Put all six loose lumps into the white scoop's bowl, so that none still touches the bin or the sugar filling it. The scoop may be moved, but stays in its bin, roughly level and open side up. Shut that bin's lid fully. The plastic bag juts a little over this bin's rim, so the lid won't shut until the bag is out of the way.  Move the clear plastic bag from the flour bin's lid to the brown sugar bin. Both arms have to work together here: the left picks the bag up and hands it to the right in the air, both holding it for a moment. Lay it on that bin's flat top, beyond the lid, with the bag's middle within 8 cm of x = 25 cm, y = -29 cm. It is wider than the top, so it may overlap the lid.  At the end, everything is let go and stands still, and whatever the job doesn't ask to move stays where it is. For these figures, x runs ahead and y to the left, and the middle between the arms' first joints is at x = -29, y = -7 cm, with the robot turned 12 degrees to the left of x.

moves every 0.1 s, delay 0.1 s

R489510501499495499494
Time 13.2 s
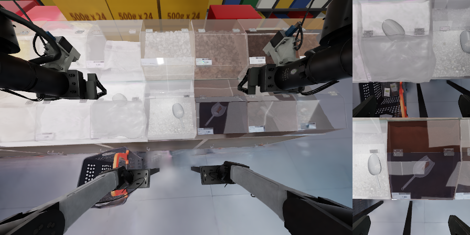C564 R567565308497587549600502502092 L432567307499588548600500502092

R477520502498491497494
R469525503498488496500
R479514500500492496500
R481513500501493496494
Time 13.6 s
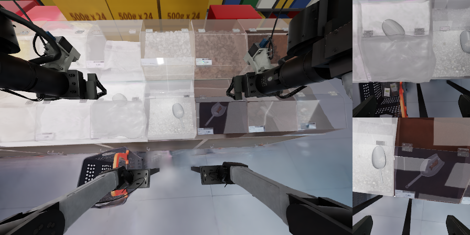C564 R559573309493590544599501514087 L432567307499588548600500502092

R478515501501492496494
R472521501500490496500
R481514501500494497500
R481514501500493497493
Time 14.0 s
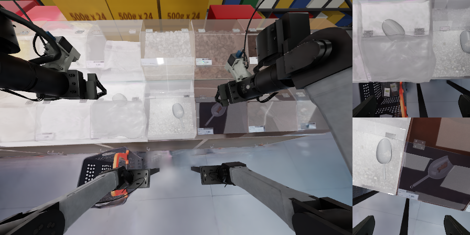C564 R550580310491591541597498526082 L432567307499588548600500502092

R477517503500492496493
R471524503499489496500
R480518503499493497500
R480520504498493496494
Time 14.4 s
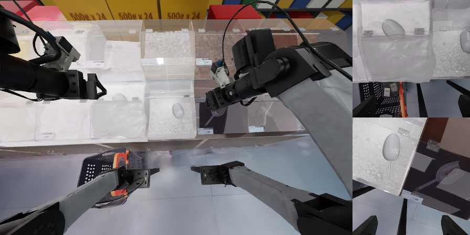C564 R541587310489592537592496539076 L432567307499588548600500502092

R476521505499492496494
R470527505498489496500
R480520503498493496500
R480520503498492496493
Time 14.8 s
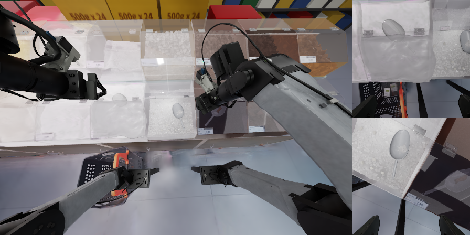C564 R533594311488593534588494548071 L432567307499588548600500502092

R476521505499490496493
R470527505498488496500
R479521503499491496500
R479520503499491496494
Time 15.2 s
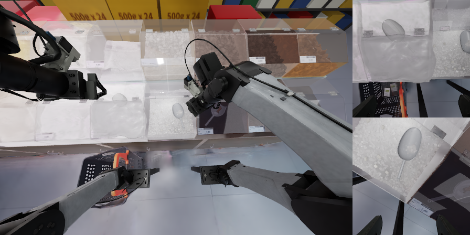C564 R525601312487595530582493557065 L432567307499588548600500502092

R476521504499489496494
R470527505498487495500
R478521503498490496500
R478520503499490496494
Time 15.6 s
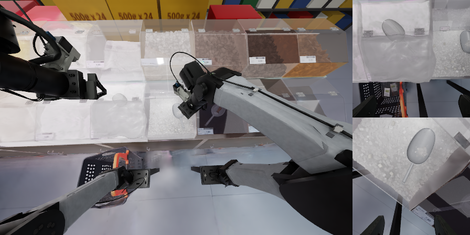C564 R516609312488596525574492567060 L432567307499588548600500502092

R474520505500489497494
R468526506499486496500
R476518505499490497500
R475514507500490498493
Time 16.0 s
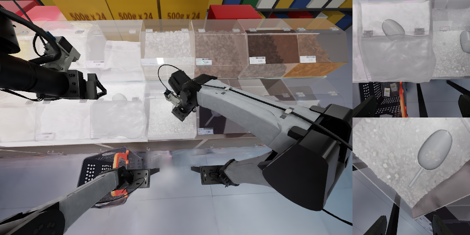C564 R509619312490598519565492576054 L432567307499588548600500502092

R469512511502488499493
R461517512502486499500
R471512509501489499500
R472513510501489499494
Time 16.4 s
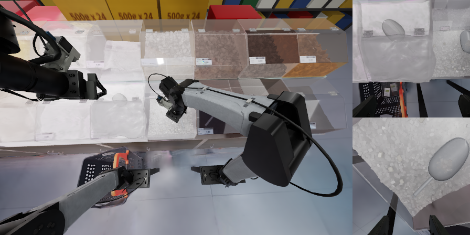C564 R500628312492599514554493584048 L432567307499588548600500502092

R470515512501488499494
R465522511500485499500
R472530508499484498493
R478533508500483498493
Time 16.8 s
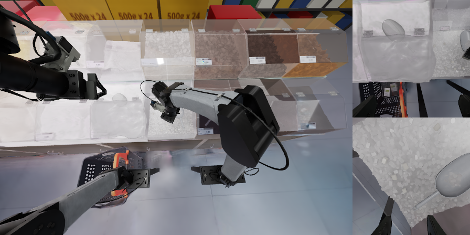C564 R494635314494599511544493589041 L432567307499588548600500502092

R483532507500484499500
R486520506500488500500
R488516505500489501494
R488514506500490501494
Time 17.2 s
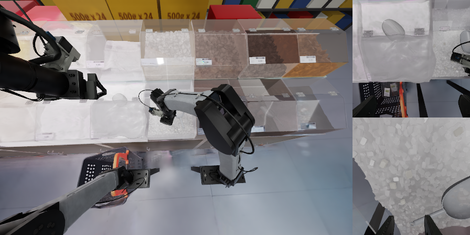C564 R491646314496600507532494595036 L432567307499588548600500502092

R488515505500491501500
R490515504500492501500
R489510505500493502500
R490508504500494502500
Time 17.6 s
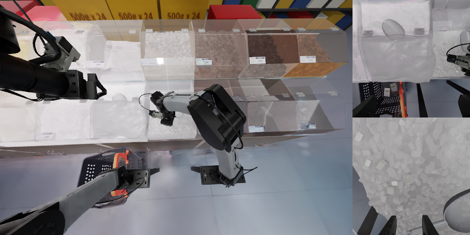C564 R491652314498600506524495597032 L432567307499588548600500502092

R490508504500495502500
R489507505501495503500
R489507504500495503500
R490507503500496502500
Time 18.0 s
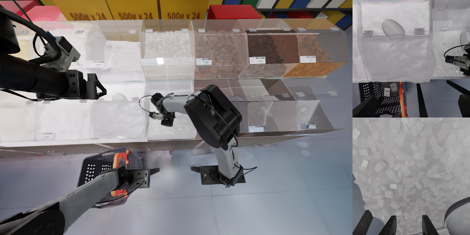C564 R491655315498600505520495598032 L432567307499588548600500502092

R491505503500497502500
R490502504500498503500
R490499504501498503500
R490499504501498503500
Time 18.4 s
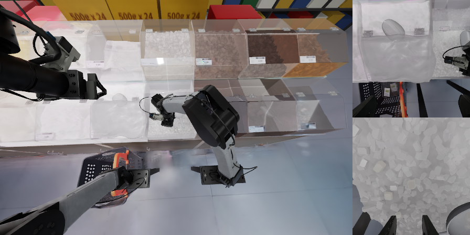C564 R491657314499600504518496598032 L432567307499588548600500502092

R490499504501498503500
R490499504501499503500
R491499503
R494499502
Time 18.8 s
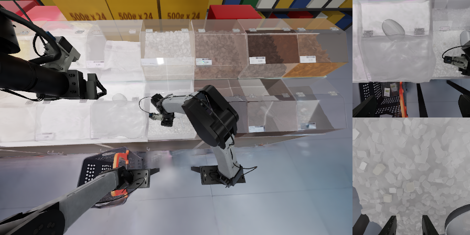C564 R490657315498600505517495598032 L432567307499588548600500502092

R496499501
hold
hold
hold
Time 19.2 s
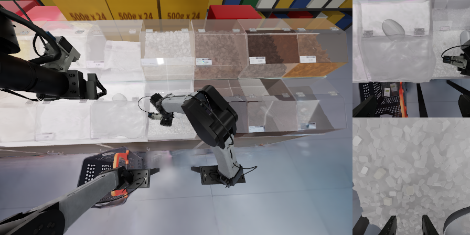C564 R488657315496600505517495598032 L432567307499588548600500502092

hold
R499515501498500499500
R497529503497500498500
R498528501497500497500
R501525498497500497500
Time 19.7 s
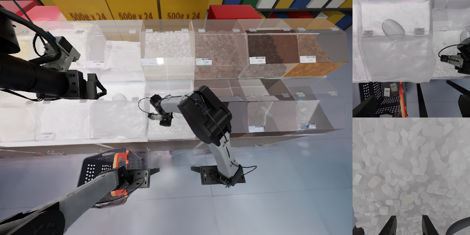C564 R487662316497600504517497598032 L432567307499588548600500502092

R500519500498500498500
R499515502
R501514500498500498500
R501508500
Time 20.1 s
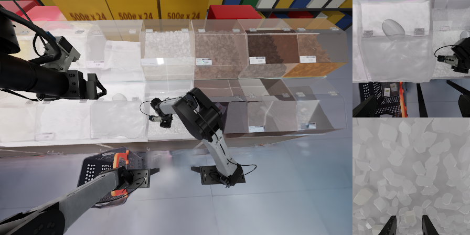C564 R487669316499600501517499599032 L432567307499588548600500502092

R502507499
R504507496498501498495
R505507496498501498495
R505507496499500498492
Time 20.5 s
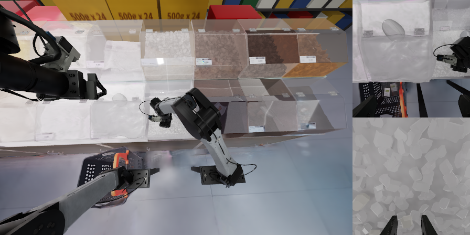C564 R486669317499600501517499599029 L432567307499588548600500502092

R505506496499500498492
R506506496499500498492
R506506495498500498492
R506506496499500498492
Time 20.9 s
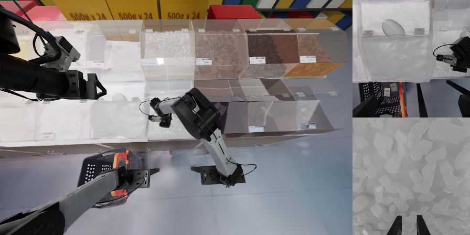C564 R486669317499600501517499599018 L432567307499588548600500502092

R506505496499500498493
R506505496499500498494
R506505496499500498495
R506505496499500498495
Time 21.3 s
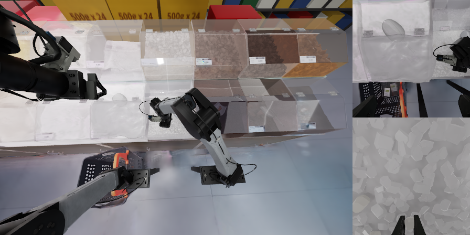C564 R486670317499600501517499599012 L432567307499588548600500502092

R506505496499500498495
R506496496500501499506
R506487496501501500500
R506469497503500502500
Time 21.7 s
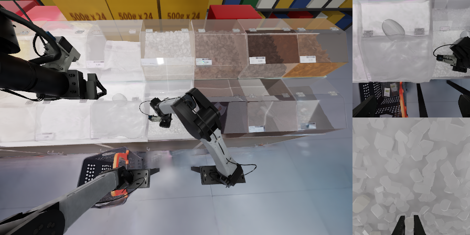C564 R486670317498600502517499599012 L432567307499588548600500502092

R504450498505500504500
R499452503506500505500
R492458511508501506500
R493471510506501505500
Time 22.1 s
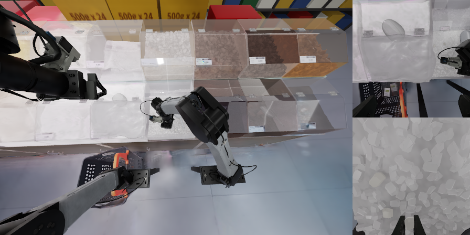C564 R489663314498600502517499599012 L432567307499588548600500502092

R496480507504500503500
R495480507504500503500
R495479508504500503500
R495480507504500503500
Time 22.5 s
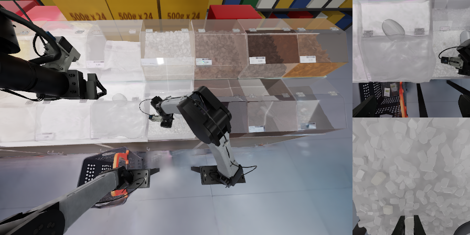C564 R488662314497600503517498599012 L432567307499588548600500502092

R496485506503500502500
R498493504
R499498502
R499499502
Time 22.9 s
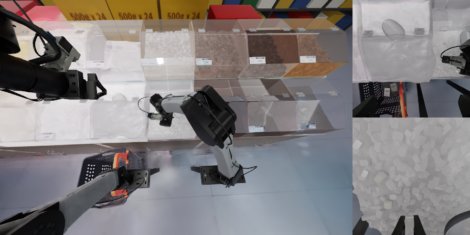C564 R487657315495600505517496598012 L432567307499588548600500502092

R499499502
R498499502
R498499502
R498499502
R499500502
hold
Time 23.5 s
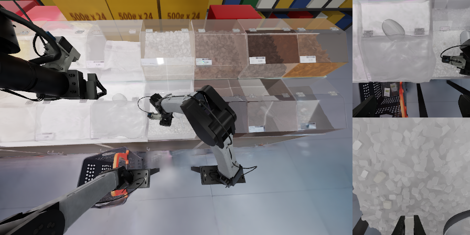C564 R487657316495600505517495598012 L432567307499588548600500502092

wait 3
R507495511506498501500
R515488523512495502500
R516488519510495501500
R526490522511495500500
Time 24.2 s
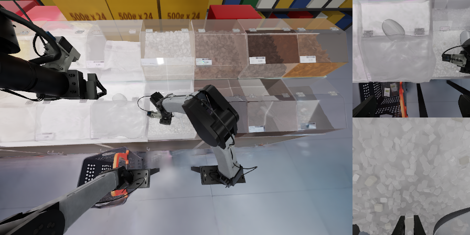C564 R488654321491599514514487598012 L432567307499588548600500502092

R527495526513493501500
R525499517510494499500
R528500519510493498500
R527501523512492500500
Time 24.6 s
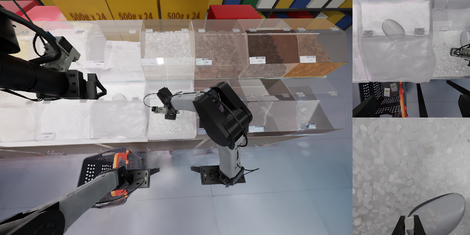C564 R493652330488596526511475596012 L432567307499588548600500502092

R524501518510493499500
R528502519510493499500
R527502522512492500500
R523502516509493499500
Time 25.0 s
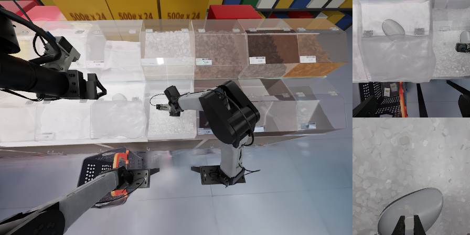C564 R499652339483590540506461592012 L432567307499588548600500502092

R521509508502495497500
R514515505498496498500
R509525502496497498500
R506535500494498498500
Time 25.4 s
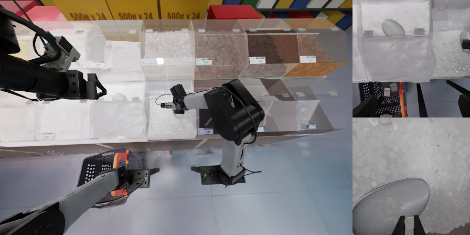C564 R505652345484588545501455589012 L432567307499588548600500502092

R501540497493498498500
R500537496494499499500
R500525497496499500514
R500516497497499501513
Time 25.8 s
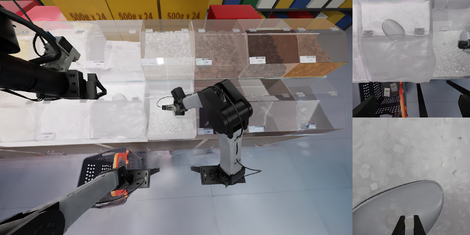C564 R506661345486590540499459591014 L432567307499588548600500502092

R499511498498499501508
R499511498
R500511497497500501500
R500511497497500501500
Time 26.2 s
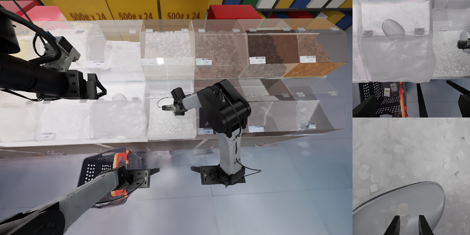C564 R506662345486590540499459591024 L432567307499588548600500502092

R500496497499500502500
R500477498502500503500
R501465499505500504500
R501455499506500505500
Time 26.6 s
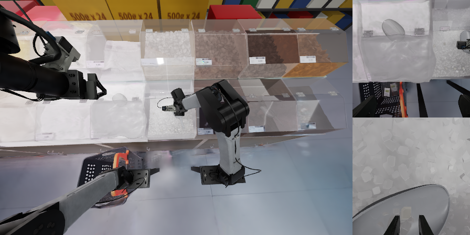C564 R505662345485591540499460592024 L432567307499588548600500502092

R496466484500501502500
R491482468492501499500
R489495460488501498500
R482496459488501498500
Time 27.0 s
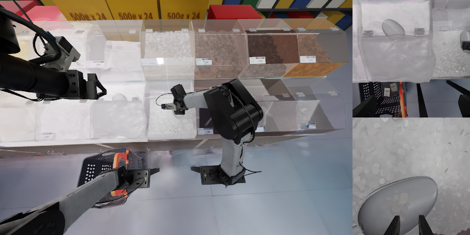C564 R504655338486593534498465594024 L432567307499588548600500502092

R480491461489502499500
R479487467491503500500
R475485469491503501500
R476486470491504501500
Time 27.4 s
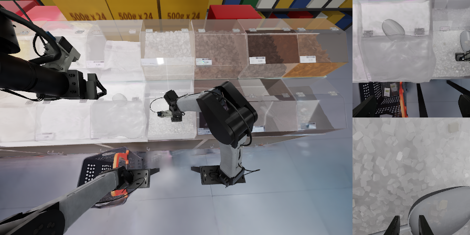C564 R500657325491598520496479598024 L432567307499588548600500502092

R477489470491504502500
R483491480494503502500
R486493482495503502506
R487495483495503501506
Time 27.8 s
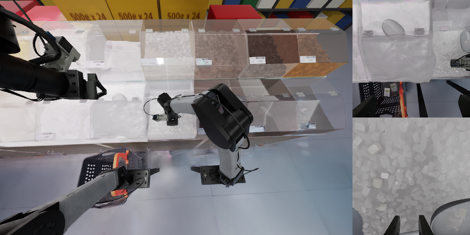C564 R495656317492599511498489599025 L432567307499588548600500502092

R488497481494502500500
R488498482494502500500
R491500485495502500500
R493503486495501500500
